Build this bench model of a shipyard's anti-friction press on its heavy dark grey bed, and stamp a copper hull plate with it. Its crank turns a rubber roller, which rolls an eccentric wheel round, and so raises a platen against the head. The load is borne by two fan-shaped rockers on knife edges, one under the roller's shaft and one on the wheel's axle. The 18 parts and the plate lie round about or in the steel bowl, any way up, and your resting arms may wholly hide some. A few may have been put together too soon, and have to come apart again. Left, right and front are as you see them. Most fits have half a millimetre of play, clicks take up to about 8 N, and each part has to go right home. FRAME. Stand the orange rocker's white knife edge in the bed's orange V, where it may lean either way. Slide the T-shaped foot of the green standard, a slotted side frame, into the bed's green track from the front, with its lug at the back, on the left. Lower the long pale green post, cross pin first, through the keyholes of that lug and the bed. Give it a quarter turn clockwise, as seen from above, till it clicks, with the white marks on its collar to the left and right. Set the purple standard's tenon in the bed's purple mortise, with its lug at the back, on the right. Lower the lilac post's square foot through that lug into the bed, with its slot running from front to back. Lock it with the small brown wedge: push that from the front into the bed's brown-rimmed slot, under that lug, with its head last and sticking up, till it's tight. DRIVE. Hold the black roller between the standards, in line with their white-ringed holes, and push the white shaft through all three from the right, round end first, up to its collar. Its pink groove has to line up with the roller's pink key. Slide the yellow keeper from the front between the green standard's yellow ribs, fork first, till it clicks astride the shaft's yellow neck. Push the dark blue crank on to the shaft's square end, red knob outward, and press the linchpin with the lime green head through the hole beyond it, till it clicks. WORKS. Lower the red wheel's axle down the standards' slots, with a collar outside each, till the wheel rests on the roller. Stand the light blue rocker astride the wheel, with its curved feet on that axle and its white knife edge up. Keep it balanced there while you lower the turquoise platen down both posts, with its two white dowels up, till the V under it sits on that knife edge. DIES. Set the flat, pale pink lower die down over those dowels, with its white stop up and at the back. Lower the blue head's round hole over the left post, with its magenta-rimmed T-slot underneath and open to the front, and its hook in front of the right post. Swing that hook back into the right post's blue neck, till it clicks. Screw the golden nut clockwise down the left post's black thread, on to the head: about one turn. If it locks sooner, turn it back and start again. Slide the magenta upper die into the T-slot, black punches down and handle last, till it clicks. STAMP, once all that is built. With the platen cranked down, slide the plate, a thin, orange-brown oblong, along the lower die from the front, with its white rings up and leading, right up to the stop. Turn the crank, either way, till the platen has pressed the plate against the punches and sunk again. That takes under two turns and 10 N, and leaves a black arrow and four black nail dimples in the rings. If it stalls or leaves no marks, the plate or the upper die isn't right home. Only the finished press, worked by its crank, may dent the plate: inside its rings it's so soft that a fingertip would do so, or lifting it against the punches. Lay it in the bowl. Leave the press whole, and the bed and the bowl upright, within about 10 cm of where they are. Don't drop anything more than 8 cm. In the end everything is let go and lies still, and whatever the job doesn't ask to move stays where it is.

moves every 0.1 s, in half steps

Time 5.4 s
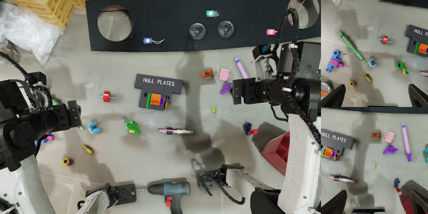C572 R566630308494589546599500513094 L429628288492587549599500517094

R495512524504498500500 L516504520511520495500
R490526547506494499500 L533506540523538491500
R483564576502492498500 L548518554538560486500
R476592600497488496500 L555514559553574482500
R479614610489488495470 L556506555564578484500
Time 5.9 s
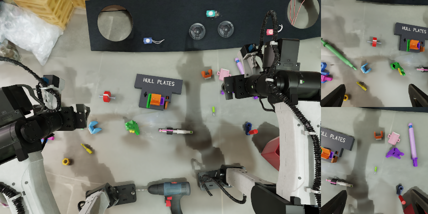C572 R564639314492590542598501517094 L432637292508584553600491499094

R482618615485490494470 L554498555574578485500
R488616611483492492484 L554494551580578490500
R489616607481492490500 L551490546584576492500
R491612606479492489500 L549490542583572494500
R492602612481492488500 L546492538583568496500
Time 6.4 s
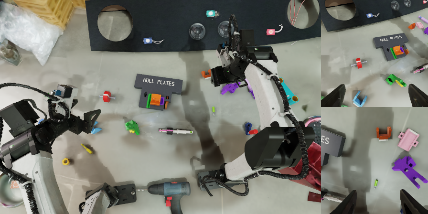C572 R560670336492598520597503522064 L439647299543558569588488454094

R494594614485492488500 L545500532573558495500
R495596608483492490500 L541508529561552493500
R495586594487494492500 L534512520541538491500
R497578578487496492500 L527510513526528489500
R498556550491496493500 L521496507519518490500
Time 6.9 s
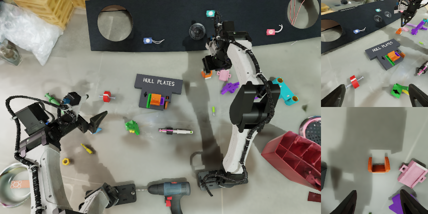C572 R559690358495599513597502524064 L443655303560541569577497436094

R498536536493496493500 L518488502515514492500
R499518510493496495500 L516484500513512494500
R498508498493496495500 L516484498511510493500
R500508486491496495500 L516484498509510493500
R500508486491496495500 L514486498509510493500
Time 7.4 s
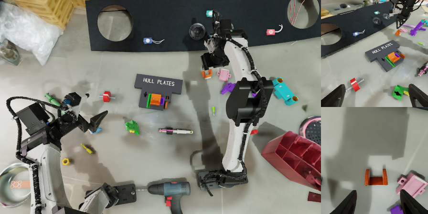C572 R559692363495599514597501525064 L444654303561538569575499434094

R500508486491496495500 L514488498507508493500
R500508486491498495500 L510492499505506495500
R497508488490498497500 L508496499
R499508490492498497500 L504500498
R501506494
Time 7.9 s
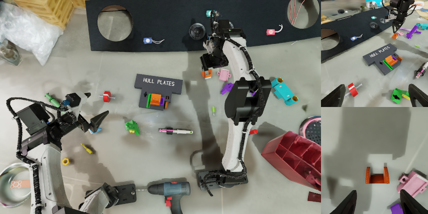C572 R559693361497599510597500526064 L446652303565534568573499431094

R500502496
hold
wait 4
R499516510506500501500
R498532518510502501500
R498544516508502501500
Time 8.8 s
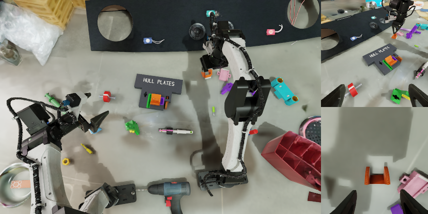C572 R559695361497600509596500526064 L446653303565534568573499431094

R497546512
R498542514506502501500
R499544512
R499544508502502500500
R498546502
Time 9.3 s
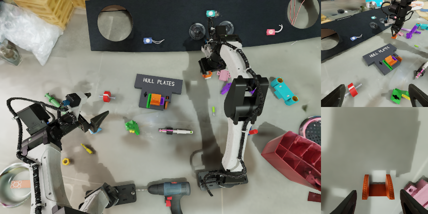C572 R559701362497599510596500526064 L446653303565534568573499431094

R498536500
R500526502
R499516506
R501514506
R502514504
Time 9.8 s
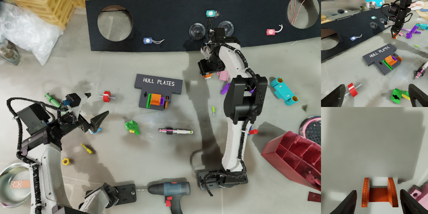C572 R558703361497600510596500527064 L446653303565534568573499431094

R500514504
R500514502
R500510500
R500506500
hold
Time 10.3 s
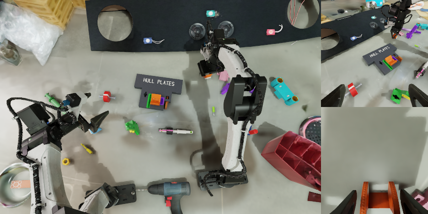C572 R558705362497599510596500527064 L446653303564535568573499431094

hold
hold
hold
R500498498498500500460
R500498498498500500460
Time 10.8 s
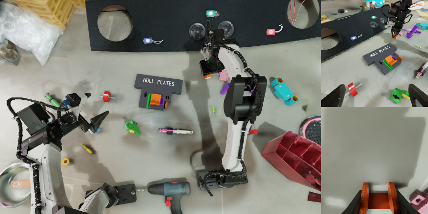C572 R558705362497599511597500526044 L446653303564535568573499432094

R500498498498500500460
R500498500498500500460
R500496502500500500460
R500496502500500500460
R501488494496500500490
R501478488492500501490
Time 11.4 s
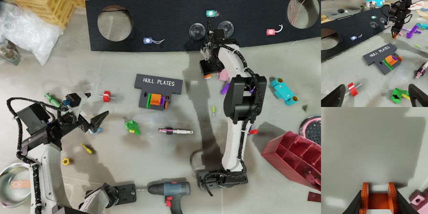C572 R558705362498599510597500526043 L446653303564535568573499432094

R500456486492500501490
R500438484494500501490
R501434492500500500490
R500438500502500500490
R500450500
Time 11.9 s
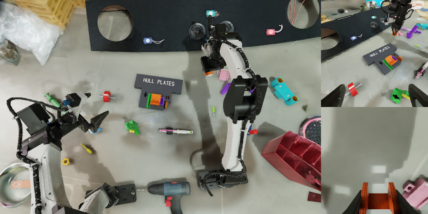C572 R558698362498600509597500526043 L446653303564535568573499432094

R500460500
R501478492
R501482488
R501482492
R501482494
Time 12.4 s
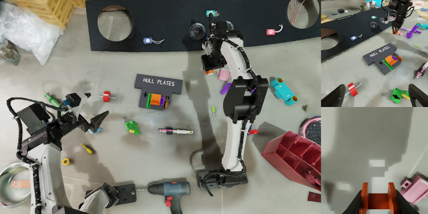C572 R558696362498600509597500526043 L446653303564535568573499432094

R500482498
R500482500
R500482502
R500482504
R500482504
R500484504
R500484504
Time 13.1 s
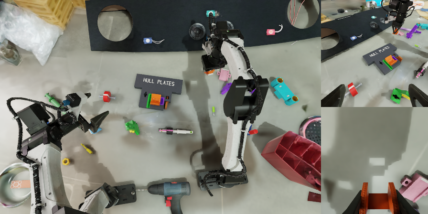C572 R558695362498600509597500526043 L446653303564535568573499432094

R500490504
R500496502
hold
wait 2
R498486500509506495490
R496470498515514490490
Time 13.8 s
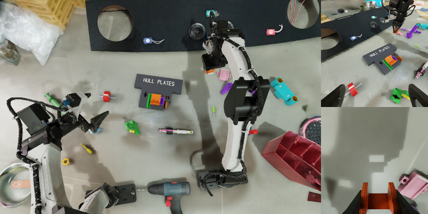C572 R558693361499600510597499524043 L446653303564535568573499432094

R468454482529522479490
R438444476542526473490
R403448466556530473490
R387454468567534476490
R383466468578538485490
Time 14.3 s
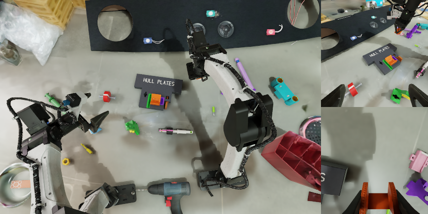C572 R540682347515594531597480513044 L446653303564535568573499432094

R385472472587542495490
R385476472592544509490
R382474474594542520490
R379480471589536531490
R377486467584530538490
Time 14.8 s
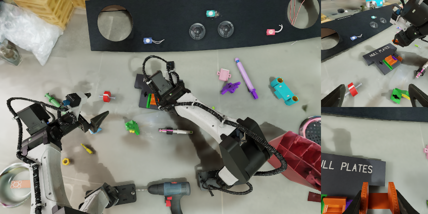C572 R513681332518572567598482493044 L446653303564535568573499432094

R389500472568522538490
R400510478554518535490
R432528496537514525490
R459556505523512511490
R489572509512510499490
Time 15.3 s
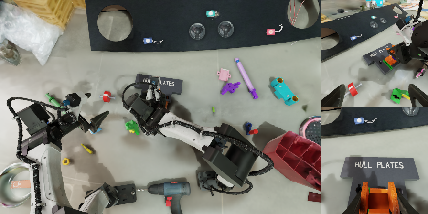C572 R494681327509557582599502488043 L446653303564535568573499432094

R503572506507508495490
R512564503505506495490
R512556501505506493490
R512548501505506493490
R512544503503506492490
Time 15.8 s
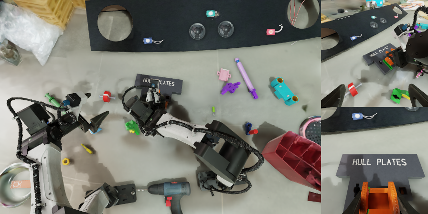C572 R494686327510556582599502487043 L446653303564535568573499432094

R512540501503506492490
R512540501503504492490
R512540501503504492490
R510540501503504492490
R510536499501504492490
R506518501
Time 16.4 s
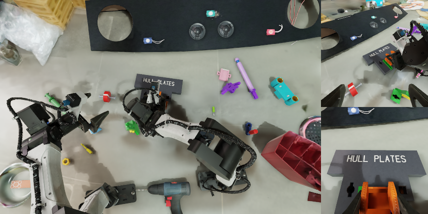C572 R495691327513556582599498485043 L446653303564535568573499432094

hold
R500496502
hold
hold
hold
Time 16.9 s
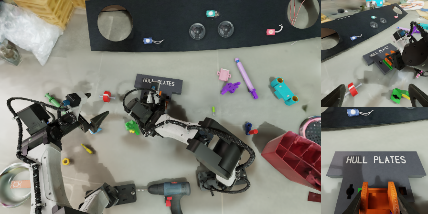C572 R495691327513554583599499485043 L446653303564535568573499432094

hold
R498500498502500502490
R496500500
R496500498
R498500500502500504490
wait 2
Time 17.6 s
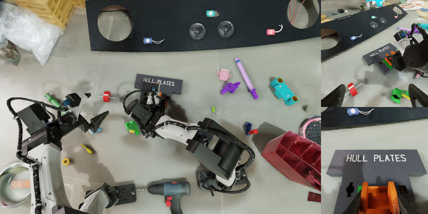C572 R495692327513554583599500485044 L446653303564535568573499432094

R498496502
R498496502
R498496502
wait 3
R498500502
R498502502502500502490
R498508502
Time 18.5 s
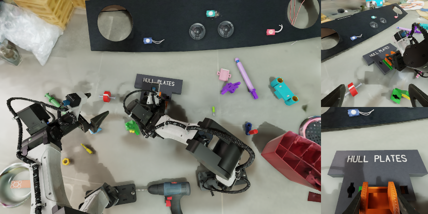C572 R495692327512554584599501485044 L446653303564535568573499432094

R498512500
R502520500
R504526498
R506534497495500495490
R509540495493498493490
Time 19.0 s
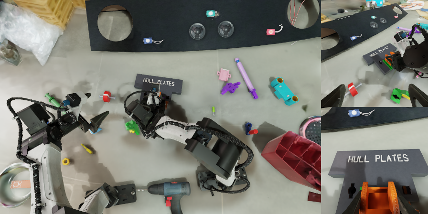C572 R495693327512553584599503485044 L446653303564535568573499432094

R507534495493498493490
R504526497495498495490
R502522498495498495490
R502520498497498496490
R502520498495498495490
R502520498495498495490
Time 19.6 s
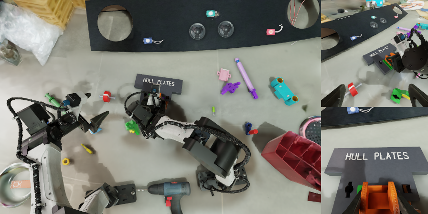C572 R495695327512553584599502485044 L446653303564535568573499432094

R502516498497498496490
R502514498
R502510498
R502510498
R500508496
R500510496
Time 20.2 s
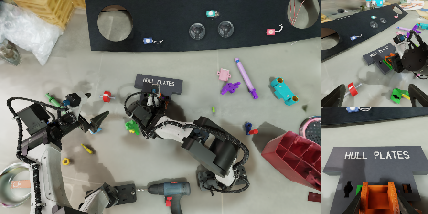C572 R495696327512553584599501485044 L446653303564535568573499432094

R500508496
R502508496
R500508496
R500508496
R500508496
R502508498
R500504498
R498500500500500500490
R498502498500500500521
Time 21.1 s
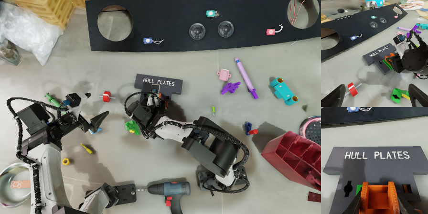C572 R495696327512553584599500485044 L446653303564535568573499432094

R500502500500500500521
R500502500500500500519
R498488504
R495476507505502505500
R495476507505502505500
R499472494504504502500
R503468478502506500500
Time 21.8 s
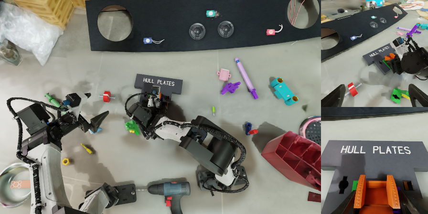C572 R496699326513555582599498486063 L446653303564535568573499432094

R503458462
R498444447
R493438455506502503500
R492436469509504505500
R501448488509506505500
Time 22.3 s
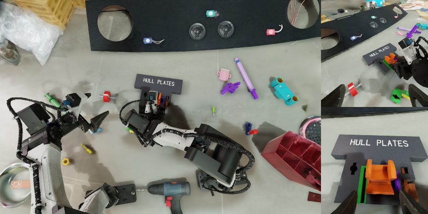C572 R493695318510557581599499488063 L446653303564535568573499432094

R507460495510508503500
R508464501510506501500
R506462501510506501500
R506462503510506501500
R506462503510506501500
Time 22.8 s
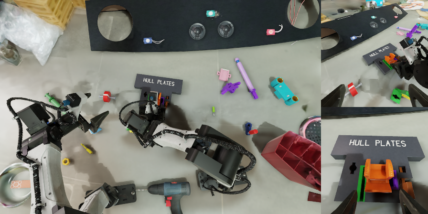C572 R494694317512557582599498487063 L446653303564535568573499432094

R504466502508504503500
R500476502506504503500
R500488502
R498496502
hold
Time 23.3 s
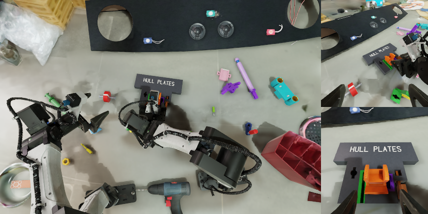C572 R494690317513554583599500485063 L446653303564535568573499432094

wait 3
R498504500
R498504500
R500504500
R500504500
R500506500
R500506486490486487500 L471478507503482504500
R499508472477474475500 L440458513507464509500
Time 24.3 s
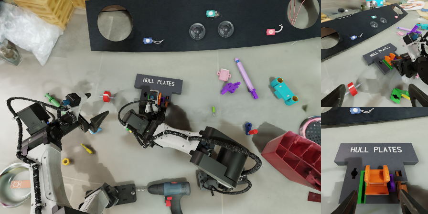C572 R494690317513554583599498486063 L445653303563535569575498433094

R495500455464454461500 L412422509521440513500
R489488444455440456500 L395392503536422517500
R482474445451432456483 L404390494540426515500
R480472449451428458483 L414396494543434511500
R478480449451424458491 L430426497532452506500
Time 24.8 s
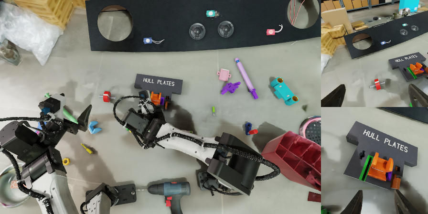C572 R491685310503570572595476520047 L431640301529526592594512467094

R484488448451422460500 L446452495522466503500
R482488447450420462500 L464462500516478504500
R484484450452418468500 L476468499513486506500
R482478451453418474500 L484468500511490507500
R480478449454416478500 L486470500511490509500
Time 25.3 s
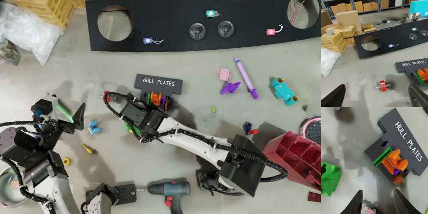C572 R487681304492586550570469564047 L427638301522523595596511475094

R478476447456412483500 L486470500511490509500
R477478445457410487500 L486470500511492509500
R475482445459408493500 L490474499511494509500
R471486444460408497500 L492482501507496507500
R467492444462408501500 L494490501504496502500
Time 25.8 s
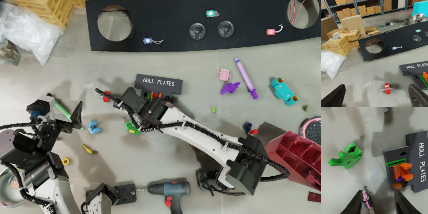C572 R482672298479594527529479593047 L425635301518519597597516479094

R463498443463406506500
R456506444465408510500
R452508446468412516500
R451516454472422519500
R452524460475432519500
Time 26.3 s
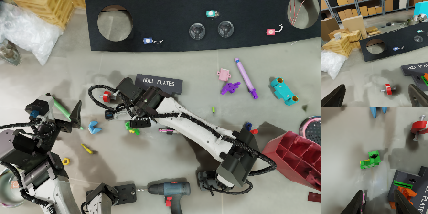C572 R474670293467594503484491598047 L425634301517519597597516480094

R465530470478452515500
R479534477478468511500
R486526482483480510500
R490520485483486508500
R490518485485488506500
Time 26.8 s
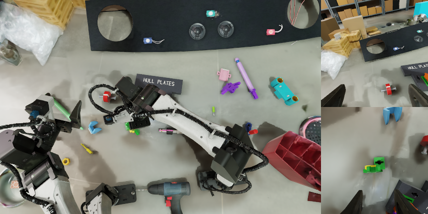C572 R472673291465594495470494595047 L425634301517519597597516480094

R492518485485490506500
R492518485485492506500
R492518485485492504500
R492516487485494504500
R493512489489496505500
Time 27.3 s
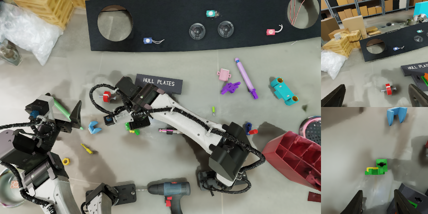C572 R472675291464593490468498595047 L425634301517519597597516480094

R495504491494498503500
R497498494
R498500496
hold
hold
